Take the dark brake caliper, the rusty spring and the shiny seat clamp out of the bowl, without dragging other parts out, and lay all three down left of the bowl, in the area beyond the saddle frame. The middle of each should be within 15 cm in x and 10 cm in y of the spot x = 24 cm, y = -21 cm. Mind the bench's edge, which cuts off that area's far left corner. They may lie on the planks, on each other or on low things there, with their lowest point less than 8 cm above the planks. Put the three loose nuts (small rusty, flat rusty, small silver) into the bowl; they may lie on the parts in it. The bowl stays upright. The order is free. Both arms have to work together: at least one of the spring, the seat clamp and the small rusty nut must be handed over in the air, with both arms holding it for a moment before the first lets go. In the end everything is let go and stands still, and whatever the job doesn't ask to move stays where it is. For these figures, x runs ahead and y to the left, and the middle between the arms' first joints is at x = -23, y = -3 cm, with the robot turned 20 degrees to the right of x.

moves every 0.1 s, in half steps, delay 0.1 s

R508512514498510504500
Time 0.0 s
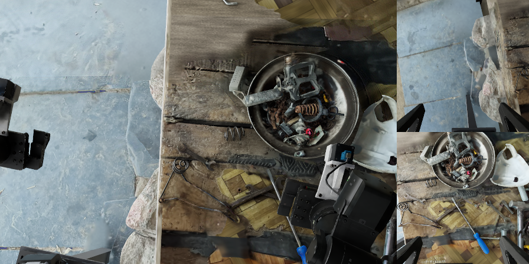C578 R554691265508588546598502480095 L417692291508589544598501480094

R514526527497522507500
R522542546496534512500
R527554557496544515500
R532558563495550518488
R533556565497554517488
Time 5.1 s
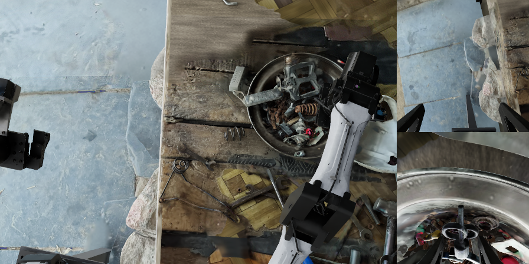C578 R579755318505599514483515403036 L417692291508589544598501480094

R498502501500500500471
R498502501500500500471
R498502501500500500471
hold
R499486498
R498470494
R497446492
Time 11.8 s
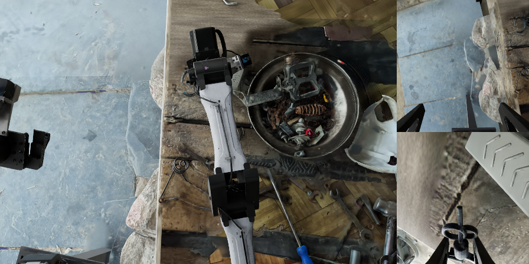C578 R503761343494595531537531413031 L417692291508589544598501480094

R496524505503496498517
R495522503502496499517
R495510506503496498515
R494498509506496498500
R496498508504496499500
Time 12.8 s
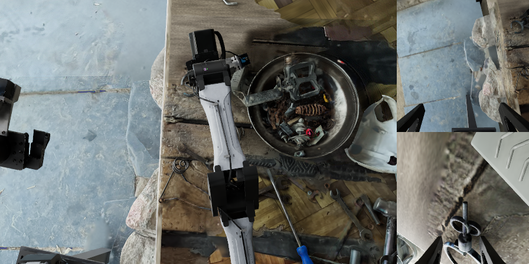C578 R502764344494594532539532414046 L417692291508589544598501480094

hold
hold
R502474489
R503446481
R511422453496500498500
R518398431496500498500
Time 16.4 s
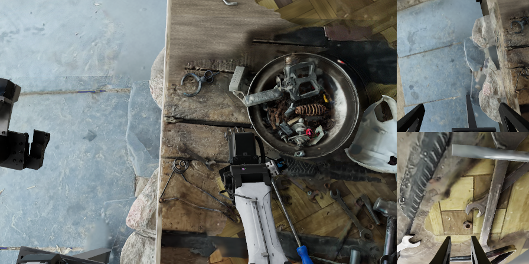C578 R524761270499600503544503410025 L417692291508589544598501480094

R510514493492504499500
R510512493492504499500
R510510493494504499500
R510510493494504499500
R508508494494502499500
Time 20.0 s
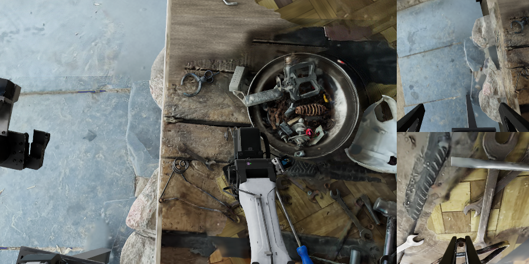C578 R526757271499600500543501410012 L417692291508589544598501480094

R499488488
R498490494
R499490498
R498490501
R498490501
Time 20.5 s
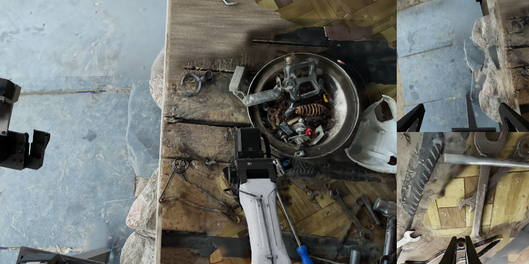C578 R526756269499600498543498410012 L417692291508589544598501480094

R498494501
hold
hold
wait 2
R509486516502494499490
R517470532506488498490
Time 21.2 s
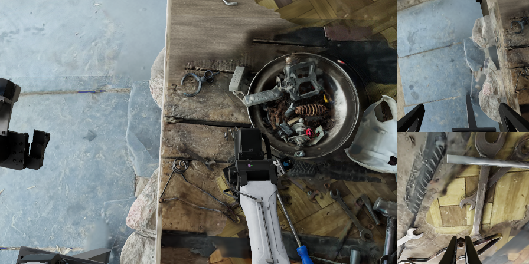C578 R526755270499600500543500410012 L417692291508589544598501480094

R532460556508482497490
R540464565507478495490
R542476561503476493490
R544490557498472494490
R546496558498470494490
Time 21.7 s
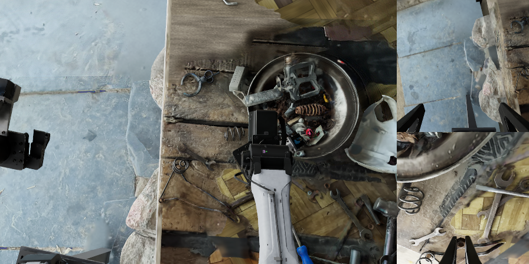C578 R532745282500600509551508414012 L417692291508589544598501480094

R545496561500472493490
R546500566501472494490
R544504567501470494490
R543508568501472494490
R540526565501472494490
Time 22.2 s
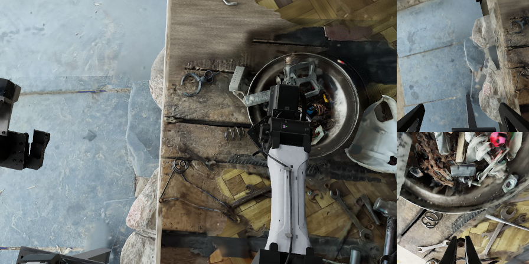C578 R540742295502599513563509423012 L417692291508589544598501480094

R534538556501474494490
R530546550502476496490
R523542543503480498490
R514542534503486498490
R507540527504490499490
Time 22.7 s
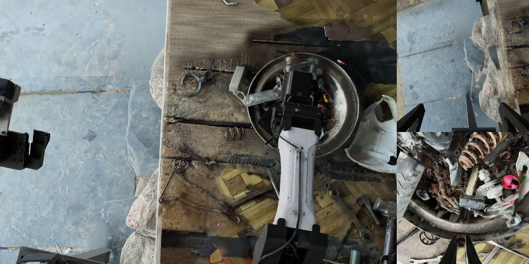C578 R547746304502599514573508433012 L417692291508589544598501480094

R503544522503494500490
R501548516
R500552510
R500554507
R500550507
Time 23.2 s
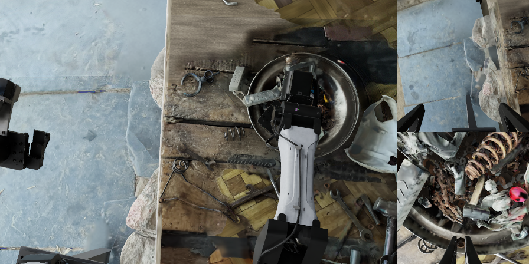C578 R548748306503599516576509435012 L417692291508589544598501480094

R500546507
R499544506
R499542506498498501514
R499540506498498501513
R499536506498498501511
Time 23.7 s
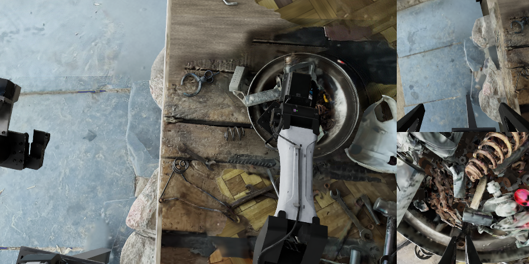C578 R548751306503599517576509435018 L417692291508589544598501480094

R499534506
R499532506
R500532503
R498528501
R498518501
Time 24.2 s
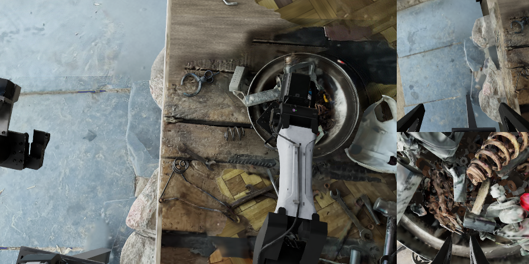C578 R548753307503599517576509436023 L417692291508589544598501480094

R500506503
hold
hold
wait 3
R500480497500494500500
R500460493499490498500
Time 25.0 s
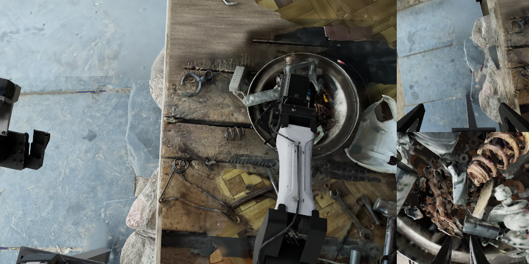C578 R548755307502599516576508436023 L417692291508589544598501480094

R504444488498476497514
R507430485498464494514
R517428476497454492523
R524426468496450491516
R535430466498446490524
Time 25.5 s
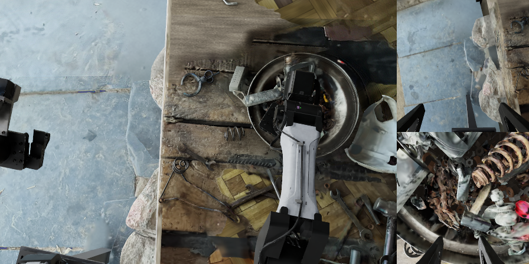C578 R550751306502599513586505450048 L417692291508589544598501480094

R542436466499444491516
R545452466499444491510
R546466468499444491500
R534484476500448490500
R522498482501456492500
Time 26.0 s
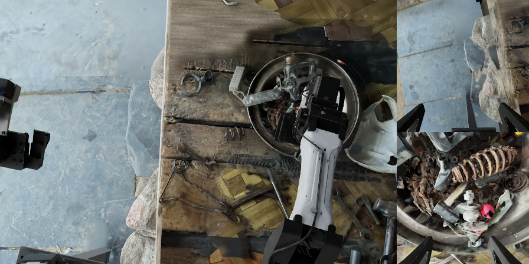C578 R560747301502599511597500478069 L417692291508589544598501480094

R509500489503466493500
R504500499504478495500
R503498505507488495500
R502500503505494497500
R502504499
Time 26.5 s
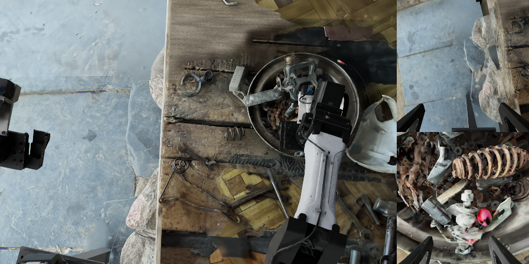C578 R562751299503599510600498494069 L417692291508589544598501480094

R503504500
R502506499
R502510499
R500510497
R500508497
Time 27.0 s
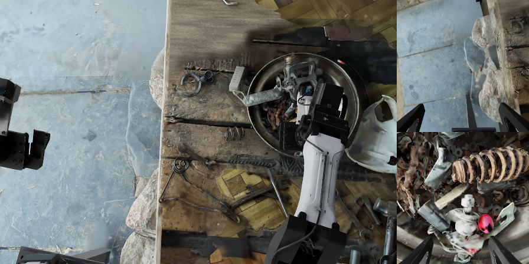C578 R562753300503599512600497495069 L417692291508589544598501480094

R499506496
R500504493
R499504491
R499504491
R499504491
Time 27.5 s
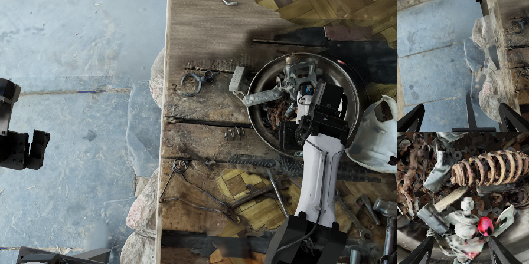C578 R562754301503599513600497495069 L417692291508589544598501480094

R500502493
R498502494
R499502496
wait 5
R499502498500500500460
R499502498500500500460
R500500500500500500460
R500500500500500500460
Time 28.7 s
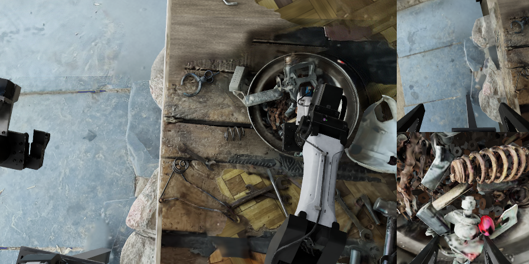C578 R562754300504599512600497495054 L417692291508589544598501480094

R500500500500500500460
hold
R499484498
R498468497
R497444492
R496420491
R497408492
R499404498506500498490
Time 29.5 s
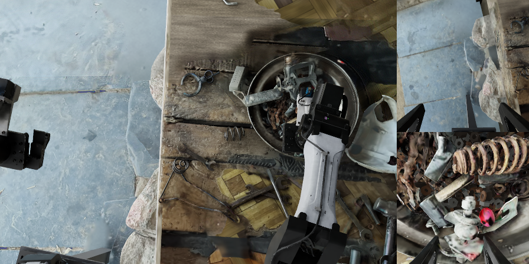C578 R561752298502600508600498495054 L417692291508589544598501480094

R498420501509500496490
R501434504510500498490
R502446506512500496490
R502450510512500496490
R504450512514500495490
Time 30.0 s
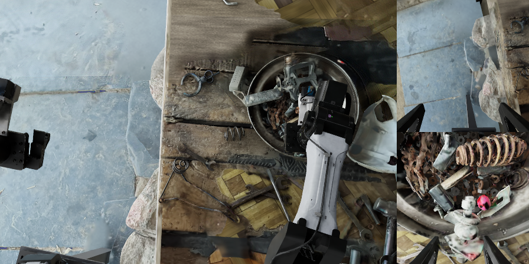C578 R561747296502600506600499495054 L417692291508589544598501480094

R505450514514500495490
R505454514514500495490
R504468512510500498490
R502488506
hold
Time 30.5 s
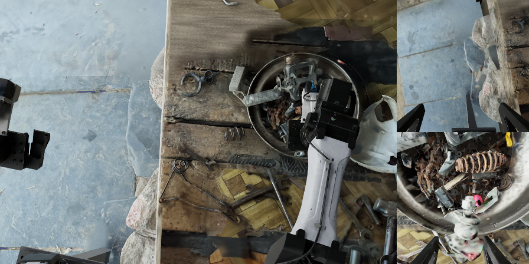C578 R561740298504599512600497495054 L417692291508589544598501480094

R498508501
R498508501
R500508500
R498508501
R500508500
R498506501
R500506500
R498506501
R498506501
R472500502
R446492503497498502490
R423494505
R403494507
R400496507497502502490
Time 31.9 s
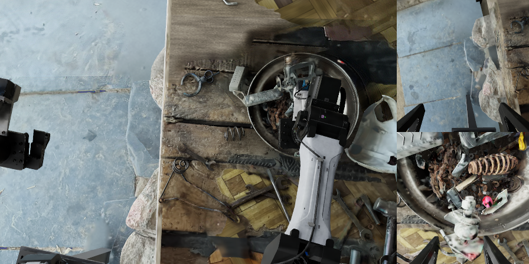C578 R555740299503599512600498497054 L417692291508589544598501480094

R436496499497506502490
R439500496497508502490
R433502498498506501490
R417506500498506501490
R433506498
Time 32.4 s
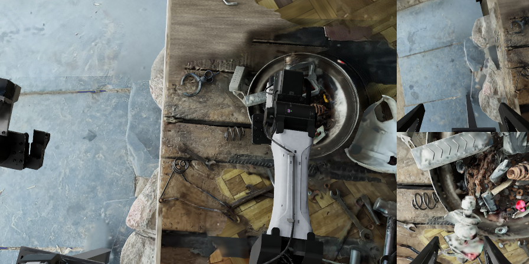C578 R540740301501599511600499498054 L417692291508589544598501480094

R433512498497504500490
R434518500496506501490
R423526502496506501490
R440524501494504499490
R437530505494504499490
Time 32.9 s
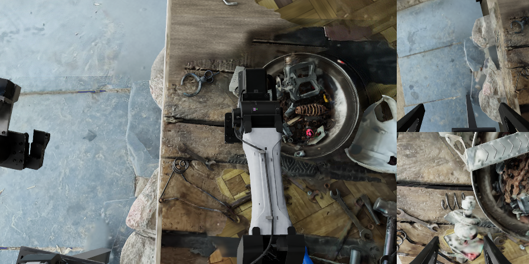C578 R525741302499600510600501500054 L417692291508589544598501480094

R437532507497506500490
R424534514
R440524512
R441532514502504499490
R450538515
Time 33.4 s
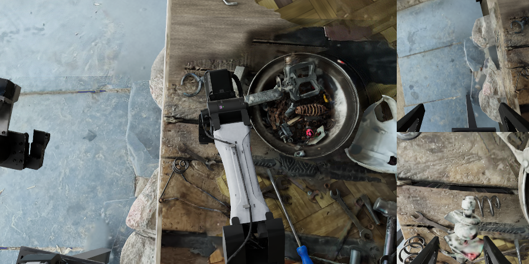C578 R511747302498600507600502501054 L417692291508589544598501480094

R447546515501506502490
R450542513
R462542509
R477538506
R488540504
